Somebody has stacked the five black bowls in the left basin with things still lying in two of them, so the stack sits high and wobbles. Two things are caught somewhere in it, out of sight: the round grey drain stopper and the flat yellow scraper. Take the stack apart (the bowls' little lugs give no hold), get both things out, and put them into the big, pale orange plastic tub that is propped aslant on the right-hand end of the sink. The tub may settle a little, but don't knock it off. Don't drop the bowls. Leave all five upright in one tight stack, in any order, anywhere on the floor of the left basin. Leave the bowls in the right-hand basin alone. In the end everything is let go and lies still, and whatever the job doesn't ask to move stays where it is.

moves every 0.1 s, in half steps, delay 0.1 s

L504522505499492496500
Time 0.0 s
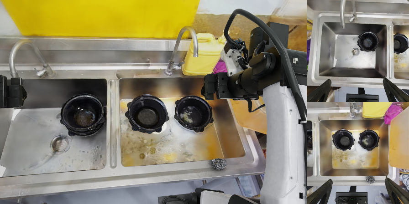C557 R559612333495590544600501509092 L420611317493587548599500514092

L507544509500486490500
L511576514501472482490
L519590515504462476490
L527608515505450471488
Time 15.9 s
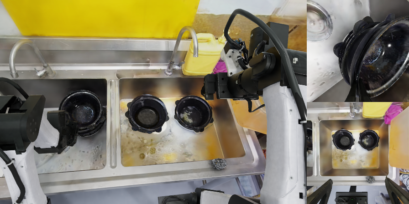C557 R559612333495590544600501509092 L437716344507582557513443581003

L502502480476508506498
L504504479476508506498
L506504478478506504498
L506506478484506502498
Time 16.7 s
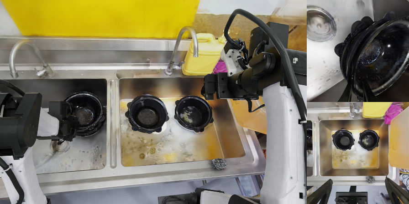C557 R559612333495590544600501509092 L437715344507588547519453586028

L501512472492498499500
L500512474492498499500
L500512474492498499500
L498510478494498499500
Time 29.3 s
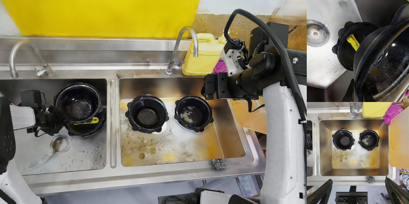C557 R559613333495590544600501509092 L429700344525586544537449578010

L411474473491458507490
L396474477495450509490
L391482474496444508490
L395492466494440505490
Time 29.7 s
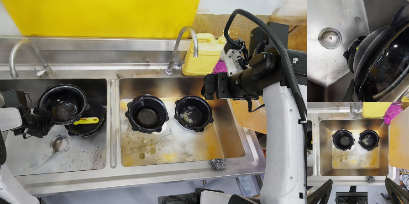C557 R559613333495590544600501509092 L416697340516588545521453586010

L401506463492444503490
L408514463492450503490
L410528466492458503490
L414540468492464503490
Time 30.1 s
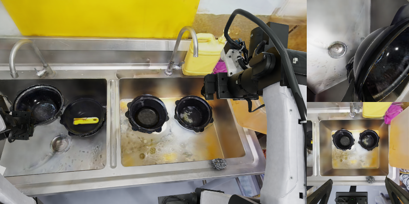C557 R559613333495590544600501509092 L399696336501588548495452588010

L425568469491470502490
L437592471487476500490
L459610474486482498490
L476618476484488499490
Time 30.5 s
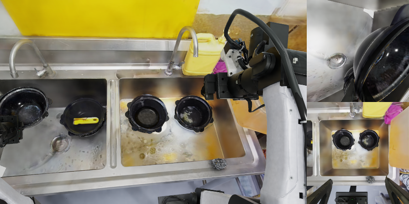C557 R559613333495590544600501509092 L388703334495587549486450586010

L490618480487492500490
L498616481487494500490
L500608480487494500490
L500600480487494500490
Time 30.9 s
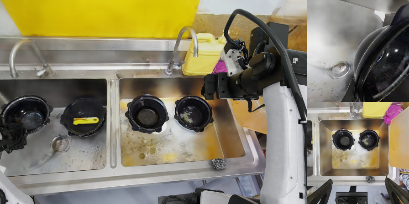C557 R559613333495590544600501509092 L386720334494587548484451586010

L501586479487494500490
L501576479488494501490
L503568478488494501490
L503564478487494500490
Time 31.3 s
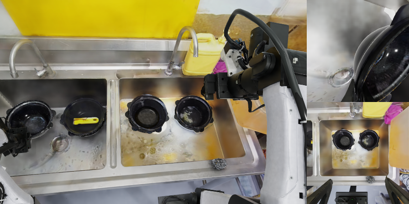C557 R559613333495590544600501509092 L386729334494587549484451586010

L503552475487494500490
L505542474487494500490
L505534474488494501490
L503532475488494501490
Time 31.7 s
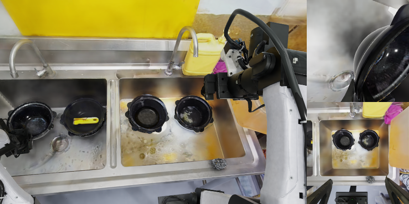C557 R559613333495590544600501509092 L386731334494587548484451586010

L505534474487494500490
L508534471487494500490
L506530472487494500490
L506522478490496500490
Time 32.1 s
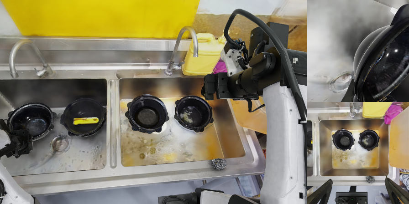C557 R559613333495590544600501509092 L386733333494588547483453587010

L505510486
L505504494
L506502495
L506502495
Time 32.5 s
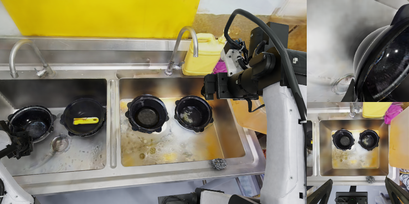C557 R559613333495590544600501509092 L386735332492589544482455588010

L506502495
L505502494
L505502494
L505502494
L505502494
L505502494
L504502495
L505502494
L504502495499500498520
L504502495499500498520
L504502495499500498514
L504506489
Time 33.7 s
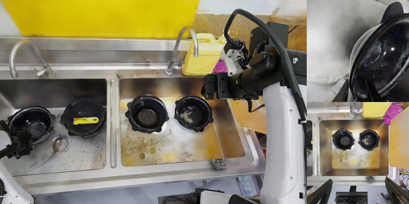C557 R559613333495590544600501509092 L386734333493588546482453587028

L504508489
L504508489
L501506489
L501506489
L503488485489500499500
L504468479483500498500
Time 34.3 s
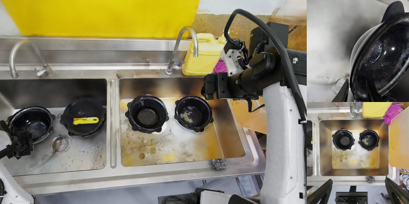C557 R559613333495590544600501509092 L387734332494589545482455587028

L497442480480500500500
L489428483478500504500
L496426485479506506500
L501428494483510508500
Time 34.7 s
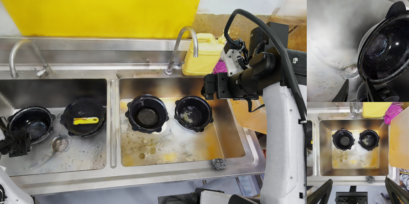C557 R559613333495590544600501509092 L389725326499594533479468592028

L532436521496528511500
L559444543506544511500
L588456548511558507500
L609470536511566501500
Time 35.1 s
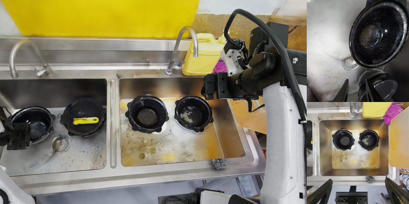C557 R559613333495590544600501509092 L395714330500595532495468595028

L617484530513568497505
L619492529516568495505
L605496527518562494505
L591496526518556494500
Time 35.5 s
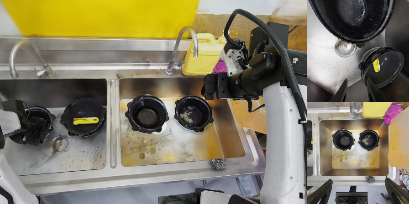C557 R559613333495590544600501509092 L413711334512593535526463589033

L569496520515544493500
L554498517512534496500
L533500510508522497500
L519504505505512496500
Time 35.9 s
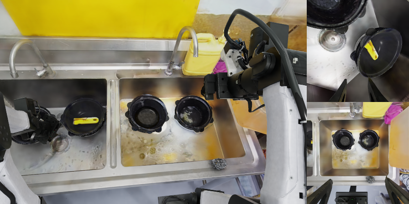C557 R559613333495590544600501509092 L422710338522590538543456579035

L510504503503506498500
L508506501
L508506501
L507506502
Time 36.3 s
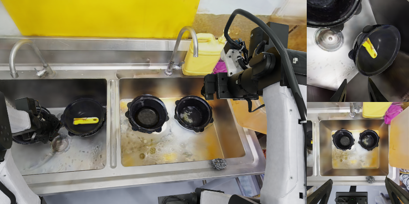C557 R559613333495590544600501509092 L423710338523589538545455577035

L506506501
L506506498
L504506499
L505506496
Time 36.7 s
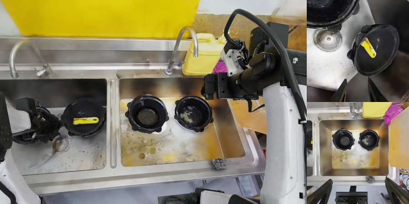C557 R559613333495590544600501509092 L424710338524589539546454576035

L502506496
L502506496
L500506497
L500506497
L500506497
L500506497
L500504497
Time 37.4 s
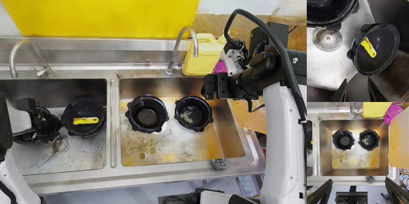C557 R559613333495590544600501509092 L424710338525589539546454576035

hold
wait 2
L502522503500500497505
L506542505502500496505
L512560506501500494505
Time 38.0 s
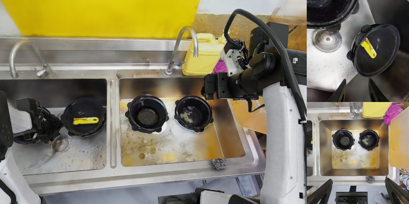C557 R559613333495590544600501509092 L424712339525588540546453576039

L516562508502500493500
L519554511499500493500
L518544516498498494500
L515536529
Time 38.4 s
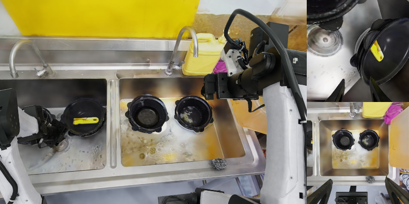C557 R559613333495590544600501509092 L427724338527588539546453575042

L509530544506496498500
L506530546507496499500
L506532541
L507530538
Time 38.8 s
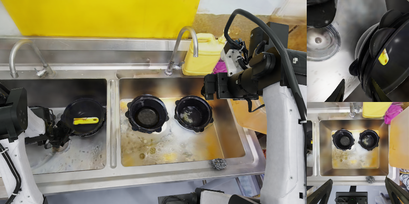C557 R559613333495590544600501509092 L430731341528588539546452575042

L505526539
L499512534
L494502528
L490494526
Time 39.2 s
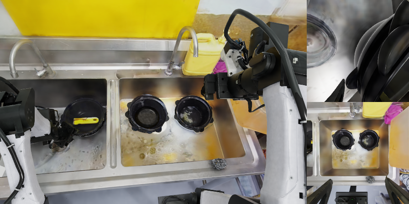C557 R559613333495590544600501509092 L432736343529587539545452575042

L488494524
L488494524
L490494523
L491496517
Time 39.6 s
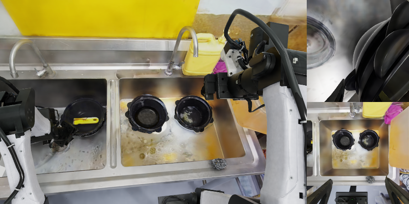C557 R559613333495590544600501509092 L432735345529587540545451575042

L493498508
L495500504
hold
hold
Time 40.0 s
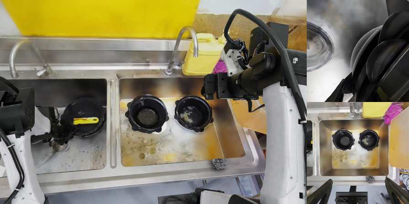C557 R559613333495590544600501509092 L431735346528587541544451575042

hold
hold
hold
L500500500500500500460
L500500500500500500460
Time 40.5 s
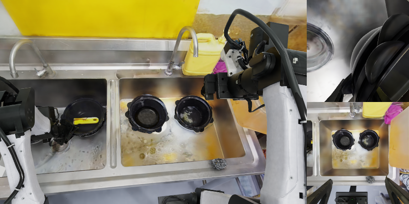C557 R559613333495590544600501509092 L431735346528587541544451575030

L500500500500500500482
L502496503502502499489
L502496503502500499489
L502496503500500497489
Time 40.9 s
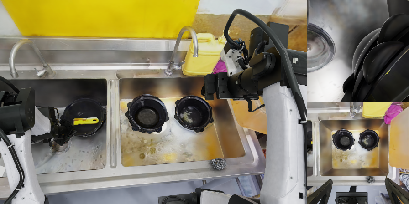C557 R559613333495590544600501509092 L431736346527587540545451575011

L502496503
L502496503
L503486498503500498490
L503476490505500496490
L503468475506502495490
L506460459509504493490
L508462445507506492490
L505466445507510492490
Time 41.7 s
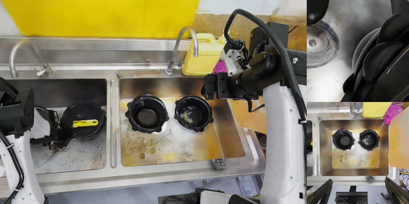C557 R559613333495590544600501509092 L431735341526588540544452576011

L503468449508512494490
L503470449509512495490
L504474454509512495490
L505478458508514497490
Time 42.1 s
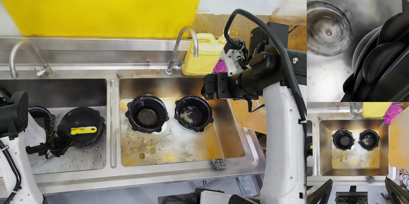C557 R559613333495590544600501509092 L430735332528588539545452575011

L505482464506514498490
L505488464504514499490
L505492464504514499490
L505496461503514500490
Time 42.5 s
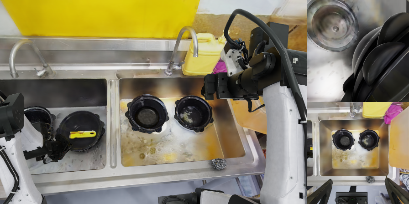C557 R559613333495590544600501509092 L430735328529587539547452574011

L505496468503512500490
L508494474503512500490
L507494477500510500490
L507494477500510500490
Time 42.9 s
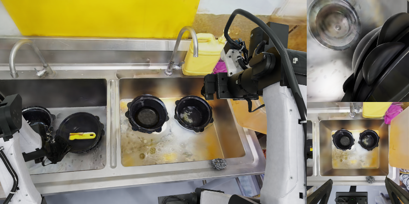C557 R559613333495590544600501509092 L430735326530587539548451573011

L507494477500510500490
L507494477500510500490
L508494481500508500490
L506494488502506499490
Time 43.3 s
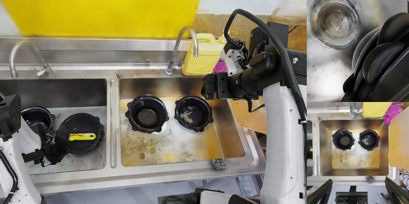C557 R559613333495590544600501509092 L430735324530587538549451572011

L505494491
L506494495
L504494499
L504494502
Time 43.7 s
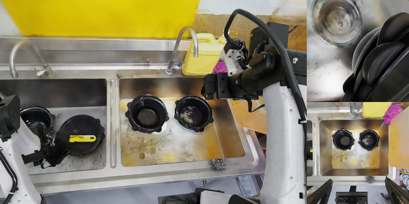C557 R559613333495590544600501509092 L430735323531587538551452571011

L502496506
L502496506
L502496506
L502496506
L502496506
L502496506
L502496506
L501496504
R478512502499492498500 L501496504502500499524
R458524505498486497500 L501496504502500499524
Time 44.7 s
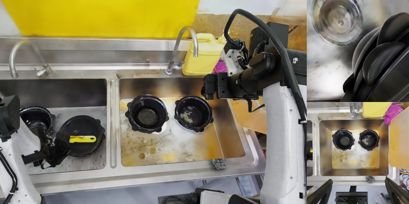C557 R559613333495590544600501510092 L430735323531587537551451571014

R424546506495474496494 L499498506500498500517
R404560504494468495494 L492508496495496506500
R387570502493462491493 L483492488489494511500
R382574501493460491500 L478474482484494515500
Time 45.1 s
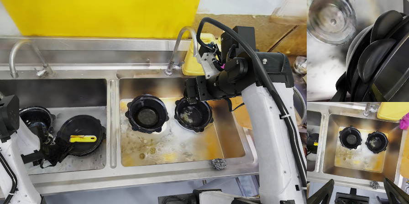C557 R541621335487591540595500531085 L432733323535586538550449570033

R378580503491458489494 L470452481480496523500
R379588508487456487500 L464442483479496529500
R378594509486456485494 L461440480478498530500
R378592509489454486500 L459440476478498530500
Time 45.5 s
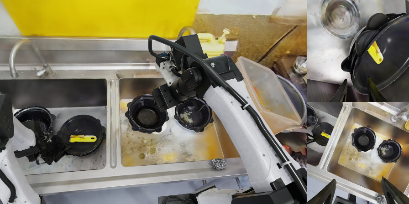C557 R521631336481592534585498553078 L430723320530591530552458575033

R377590505491450485494 L439446484484498528500
R377590505491448485495 L418448498490498526500
R375588509492446486493 L384448514499496521500
R368576516494446489500 L356446523505494516500
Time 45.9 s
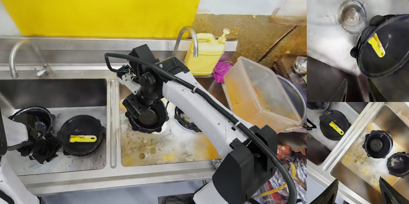C557 R500647336480596521567498574070 L425713316525595520554469578033

R364566517497444492494 L358450527507496515500
R361566517498444494500 L374456524508500514500
R363574513496444495494 L408468518507502512500
R366582510495444496500 L429478513505502509500
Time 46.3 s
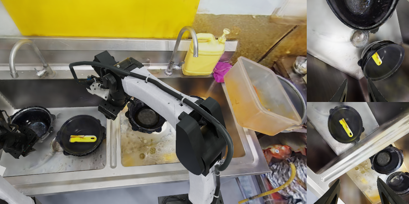C557 R478661339482598512544497590062 L405705318521595524551469580033

R381600507495448496500 L456490509501502507500
R394614501495450496500 L469496509501502507500
R418630498495454496500 L478502504
R432640497497458500500 L480504503
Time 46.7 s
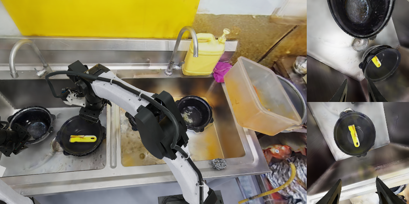C557 R460678340483598504520499598059 L400703319519595525553468579033

R452638494497466500500 L480504503
R463630491498470501500 L480504503
R471606492498476501500 L483506501
R477586490498480501500 L490508497
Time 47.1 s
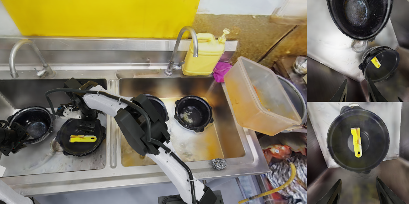C557 R453701340483599501504500600059 L399702320518595526553468578033

R480566490497486502500 L495510494
R478554494498492504500 L498510494
R479532496498494504500 L499508496
R484520495 L500504497
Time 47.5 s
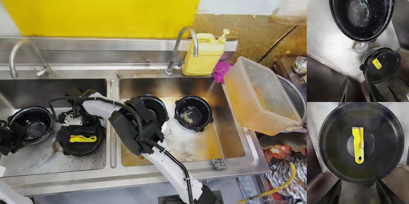C557 R452711340484599499499501600059 L398702320517595525553469579033

R485510494
R488508494
R488510494
R488508494
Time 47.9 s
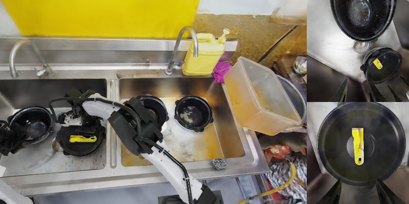C557 R451712340483599499499501600059 L398703320517595525553470579033

R492510493
R495508494
R499504498
hold
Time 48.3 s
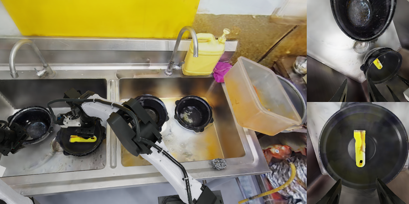C557 R450713339482598498497501600059 L398703320517595525553470579033

hold
hold
R491516502503500500500
R483532501504498502500
R479560499502496503500
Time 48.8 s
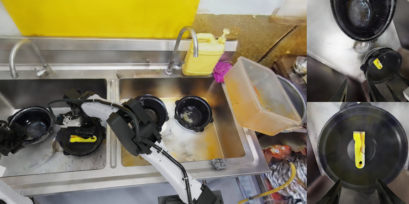C557 R449714339481598499497500600059 L398703320517595525553470579033

R479578496501496502500
R484584495
R486580495
R488558497
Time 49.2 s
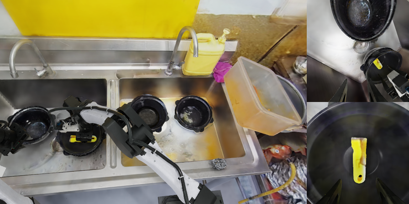C557 R445727339480598500495499600059 L398703320517595525553470579033

R487540500
R488526501
R488522501
R493524501
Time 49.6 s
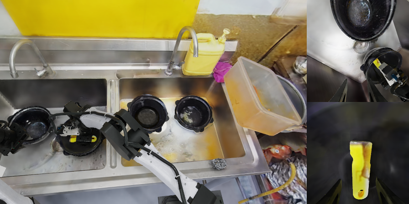C557 R443735339480598499494499600059 L398703320517595525553470579033

R494526499
R497518500
R499508498
hold
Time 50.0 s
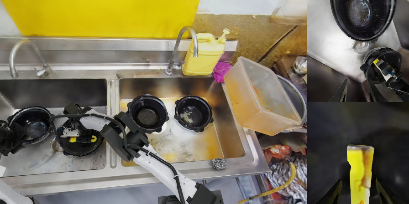C557 R442739339479598500494499600059 L398703320517595525553470579033

hold
hold
hold
hold
hold
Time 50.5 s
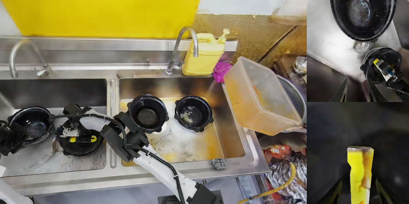C557 R442739339479598500494499600059 L398703320517595525553470579033

hold
hold
hold
R502502499502500499460
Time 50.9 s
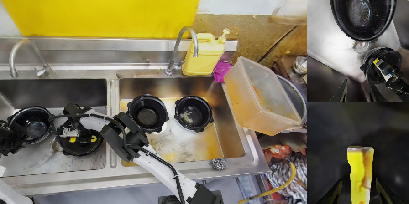C557 R442739339479598500495499600059 L398703320517595525553470579033

R502502499502500499460
R503502500502500499463
R503502500502500499468
R503502500502500499468
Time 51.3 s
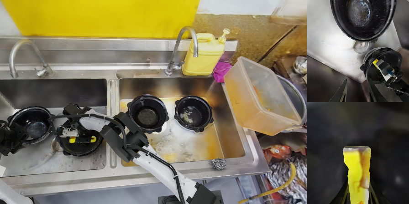C557 R442739339479598500495499600033 L398703320517595525553470579033

R503502500502500499468
hold
hold
R504486499
